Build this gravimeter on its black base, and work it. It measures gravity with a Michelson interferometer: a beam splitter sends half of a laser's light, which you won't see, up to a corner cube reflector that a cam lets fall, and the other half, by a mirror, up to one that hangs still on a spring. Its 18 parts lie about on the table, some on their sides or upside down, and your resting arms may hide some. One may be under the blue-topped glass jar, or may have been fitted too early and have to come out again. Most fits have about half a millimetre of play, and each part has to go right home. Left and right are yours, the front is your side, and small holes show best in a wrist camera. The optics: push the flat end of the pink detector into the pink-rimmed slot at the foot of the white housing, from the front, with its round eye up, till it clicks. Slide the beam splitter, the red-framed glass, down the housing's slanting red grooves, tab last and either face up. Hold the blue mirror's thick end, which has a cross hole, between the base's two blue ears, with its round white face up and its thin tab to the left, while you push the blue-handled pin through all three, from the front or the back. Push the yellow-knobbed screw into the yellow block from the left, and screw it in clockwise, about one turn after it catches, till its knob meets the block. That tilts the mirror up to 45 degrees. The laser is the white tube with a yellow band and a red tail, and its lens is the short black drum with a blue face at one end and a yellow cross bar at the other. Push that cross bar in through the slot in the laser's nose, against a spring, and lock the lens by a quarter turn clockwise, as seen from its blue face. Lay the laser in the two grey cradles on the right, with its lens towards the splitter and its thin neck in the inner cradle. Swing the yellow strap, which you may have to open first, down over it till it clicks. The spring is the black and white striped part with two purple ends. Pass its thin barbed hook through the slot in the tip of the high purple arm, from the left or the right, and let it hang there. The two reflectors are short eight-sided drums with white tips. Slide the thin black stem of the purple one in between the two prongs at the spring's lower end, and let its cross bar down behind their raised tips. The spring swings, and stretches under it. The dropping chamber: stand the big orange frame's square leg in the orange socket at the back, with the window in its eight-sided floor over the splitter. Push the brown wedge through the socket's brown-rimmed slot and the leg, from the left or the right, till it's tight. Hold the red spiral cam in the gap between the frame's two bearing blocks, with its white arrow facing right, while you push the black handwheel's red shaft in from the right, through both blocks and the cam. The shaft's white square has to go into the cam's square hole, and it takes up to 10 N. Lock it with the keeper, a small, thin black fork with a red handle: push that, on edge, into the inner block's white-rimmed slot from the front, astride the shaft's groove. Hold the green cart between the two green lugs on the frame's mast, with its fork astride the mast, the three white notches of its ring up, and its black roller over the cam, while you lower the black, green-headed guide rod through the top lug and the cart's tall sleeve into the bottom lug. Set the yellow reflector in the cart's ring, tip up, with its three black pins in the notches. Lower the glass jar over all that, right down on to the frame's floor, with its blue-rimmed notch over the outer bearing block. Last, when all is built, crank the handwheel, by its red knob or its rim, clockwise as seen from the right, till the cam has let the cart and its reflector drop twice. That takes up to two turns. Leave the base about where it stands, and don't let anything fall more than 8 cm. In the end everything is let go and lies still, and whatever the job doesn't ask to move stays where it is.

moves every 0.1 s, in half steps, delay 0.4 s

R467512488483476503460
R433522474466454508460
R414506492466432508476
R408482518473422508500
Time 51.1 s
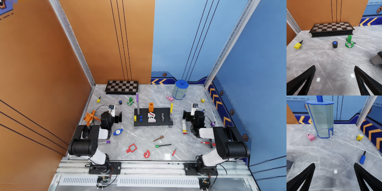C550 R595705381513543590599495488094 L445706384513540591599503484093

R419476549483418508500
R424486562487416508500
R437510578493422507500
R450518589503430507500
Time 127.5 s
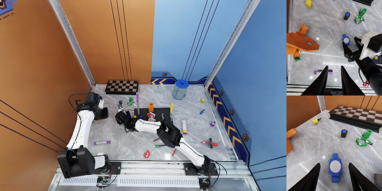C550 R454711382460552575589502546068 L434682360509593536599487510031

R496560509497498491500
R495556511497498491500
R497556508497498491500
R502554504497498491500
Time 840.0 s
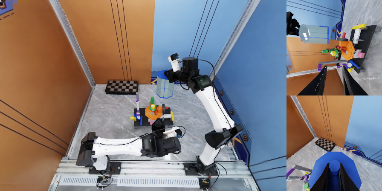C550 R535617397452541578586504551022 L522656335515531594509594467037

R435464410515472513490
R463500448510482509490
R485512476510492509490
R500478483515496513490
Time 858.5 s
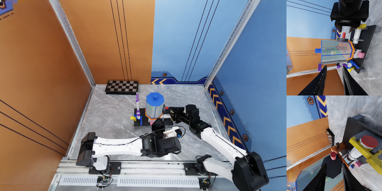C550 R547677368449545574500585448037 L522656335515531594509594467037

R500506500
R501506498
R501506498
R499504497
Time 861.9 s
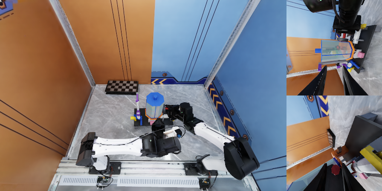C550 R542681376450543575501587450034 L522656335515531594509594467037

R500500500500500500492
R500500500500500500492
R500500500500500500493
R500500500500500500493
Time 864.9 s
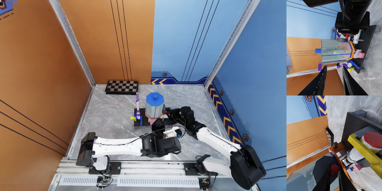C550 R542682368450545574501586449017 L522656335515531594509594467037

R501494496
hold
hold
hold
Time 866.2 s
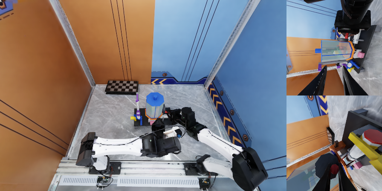C550 R542680367449542575501587451017 L522656335515531594509594467037

R502466518
R502464523
R499466531
R500468539
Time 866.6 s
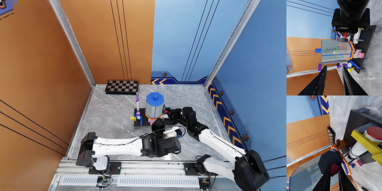C550 R542677366449542575501587451017 L522656335515531594509594467037

R501482542
R500496539
R500506536
R500510536
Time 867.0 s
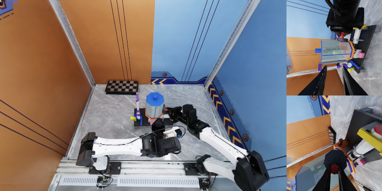C550 R542673368449543575500587451017 L522656335515531594509594467037

R501518534
R502524530
R500530524
R501534520
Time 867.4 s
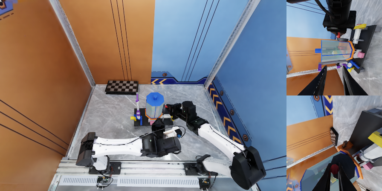C550 R542672373449541576500588452017 L522656335515531594509594467037

R498538513
R496542507
R496546499
R499550494494500498500
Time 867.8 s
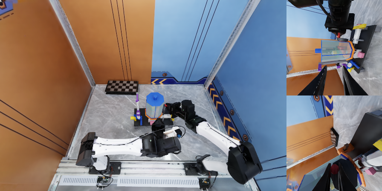C550 R542673376449541576500588452017 L522656335515531594509594467037

R501554488491500496500
R500558478488500497500
R500560471483500496500
R501562462482500495500
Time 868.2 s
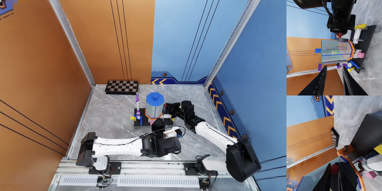C550 R542675377449538577499589455016 L522656335515531594509594467037

R501562455477500494500
R501564452476498493500
R501568452471498493500
R501572452467498492500
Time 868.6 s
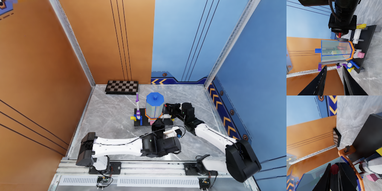C550 R542675377449533580498592460016 L522656335515531594509594467037

R501572452465498491500
R501572455464498493500
R502572461465498491500
R501572469467498492500
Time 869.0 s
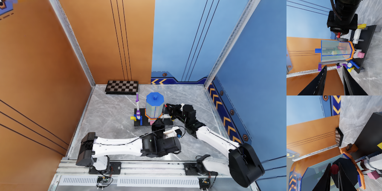C550 R542672374450529581497594465016 L522656335515531594509594467037

R502572475470498492500
R501572477471498493500
R503572478472498491500
R502570479472498491500
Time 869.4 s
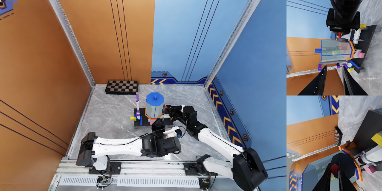C550 R542671371449531580497593463016 L522656335515531594509594467037

R502570479472498491500
R502570479472498491500
R502570479472498491500
R502566479472498491500
R503556485474500492500
R507546490474500492500
R504538493474500492500
R505528496474500492500
R506520499477500492500
R505512503478500493500
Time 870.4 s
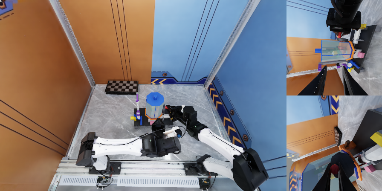C550 R542671370449531580497593462016 L522656335515531594509594467037

R507506507483500493500
R505498511487500494500
R503498509492498494500
R502498508494498494500
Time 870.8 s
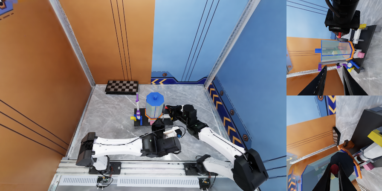C550 R541671370449536578497590457016 L522656335515531594509594467037

R503498507496498495500
R503498507499498494500
R502496508
R503498507
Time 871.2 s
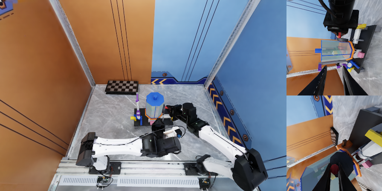C550 R541671370449540576498588452016 L522656335515531594509594467037

R503498507
R503498507
R502498504
R502498504
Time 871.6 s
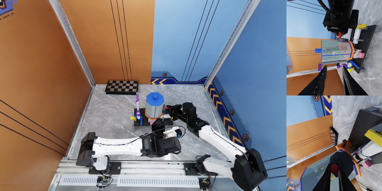C550 R541671370449541576498587451016 L522656335515531594509594467037

R502498504
hold
hold
hold
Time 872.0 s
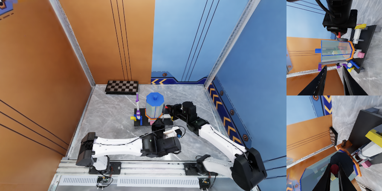C550 R542671371449542575500587451016 L522656335515531594509594467037

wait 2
R502498504
R501496506
R502494511
R503494514
R503496517
R502498518
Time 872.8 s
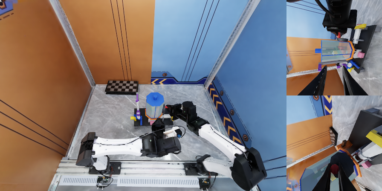C550 R542671371449543575501587451017 L522656335515531594509594467037

R503498514
R503500514
R501500513
R502500511
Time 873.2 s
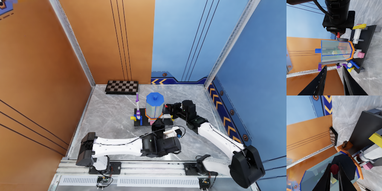C550 R542672373449543574501587450017 L522656335515531594509594467037

R502502511
R502502511
R502502508
R501504510
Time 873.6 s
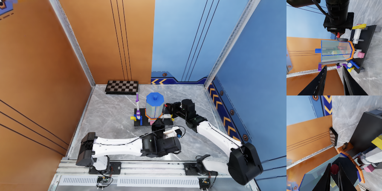C550 R542673375449543574501587450017 L522656335515531594509594467037

R502504508
R502502508
R502504508
R502504508
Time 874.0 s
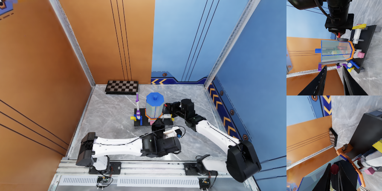C550 R542674377449544574501586450017 L522656335515531594509594467037

R503502507
R501504506506502502500
R502506504506502502500
R502506504506502502500
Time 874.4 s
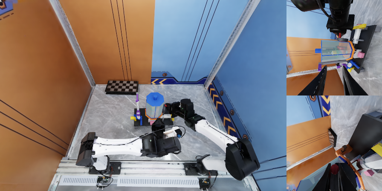C550 R541676377449545573501586449017 L522656335515531594509594467037

R501508503506502502500
R497512501506500502500
R497510501506500502500
R497512498506500502500
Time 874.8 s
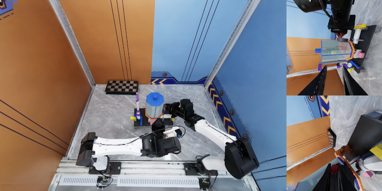C550 R541677378449545573502586448016 L522656335515531594509594467037

R498516496
R499516497
R502518494
R501522488
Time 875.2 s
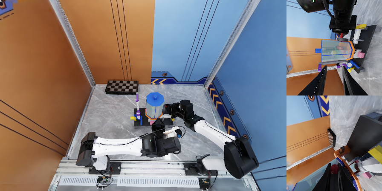C550 R541678377449544574502586449016 L522656335515531594509594467037

R501522488
R501526484
R501524481
R501522484
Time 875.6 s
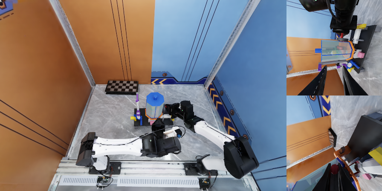C550 R541679378448542575501587452016 L522656335515531594509594467037

R502522479
R501522474
R500524471494502501500
R501518469
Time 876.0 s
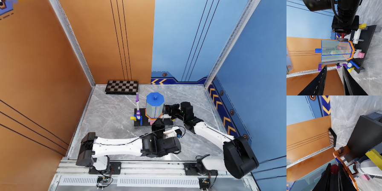C550 R541680377448541575501588453016 L522656335515531594509594467037

R501514469
R501510469
R501506469
R501502469
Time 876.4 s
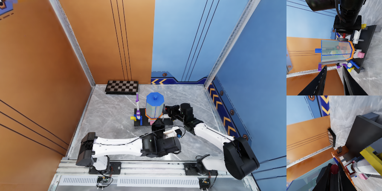C550 R542682375449542575501588452016 L522656335515531594509594467037

R501500469
R500494471
R500490471
R500490476
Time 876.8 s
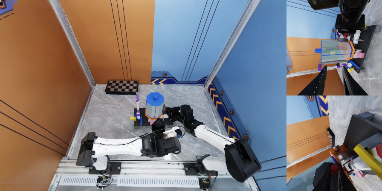C550 R542683373449542575501587452016 L522656335515531594509594467037

R500488478
R501486481
R500486483
R500486486
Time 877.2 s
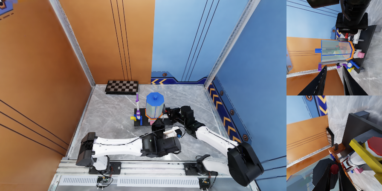C550 R542682370449544574502587450016 L522656335515531594509594467037

R501488488
R499488490
R499488490
R499488490
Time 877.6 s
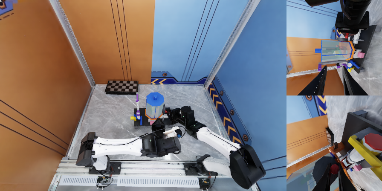C550 R542682369449544574502586450016 L522656335515531594509594467037

R498490492
R501494496
hold
hold
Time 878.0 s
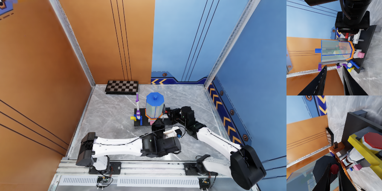C550 R542681368449544574502586450016 L522656335515531594509594467037

hold
hold
R500498500500502500520
R500498500500502500520
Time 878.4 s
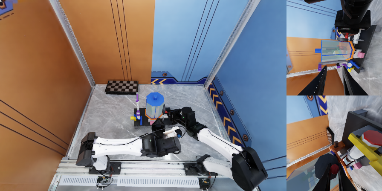C550 R542681367449543575501587450016 L522656335515531594509594467037

R499498502500502500513
hold
hold
hold
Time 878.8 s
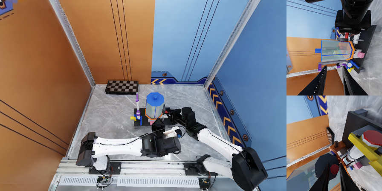C550 R542680367449543575501587451029 L522656335515531594509594467037

hold
hold
R509492490
R520486477
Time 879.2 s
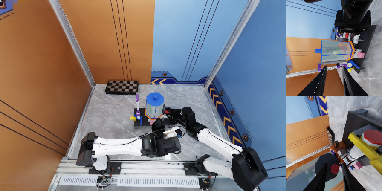C550 R542680367449543575500587451036 L522656335515531594509594467037

R528478466
R530480462
R526494465
R520510475492498497500
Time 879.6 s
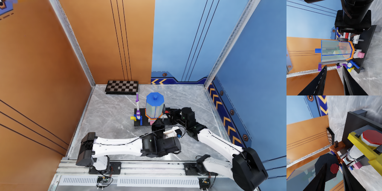C550 R542680366450543575500587451036 L522656335515531594509594467037

R516514477492498497500
R513512480495496497500
R512506479
R511502481
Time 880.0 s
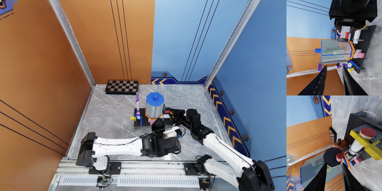C550 R546674362450540577498588453036 L522656335515531594509594467037

R511502481
R512502482
R511504483
R506506487
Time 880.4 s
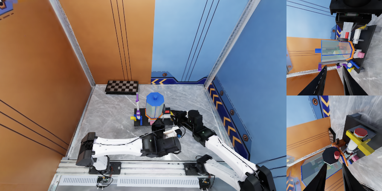C550 R548674359451541577499588452036 L522656335515531594509594467037

R504508491
R502510494
R501508496
R501506496
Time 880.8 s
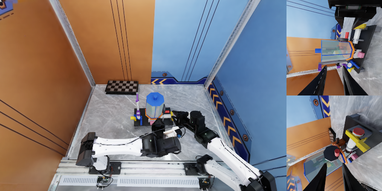C550 R549673357451541577498588452036 L522656335515531594509594467037

R502506497
R502504497
hold
hold
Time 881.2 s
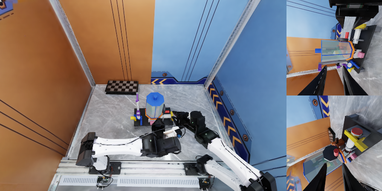C550 R549673357451542576499587451036 L522656335515531594509594467037

hold
hold
hold
hold
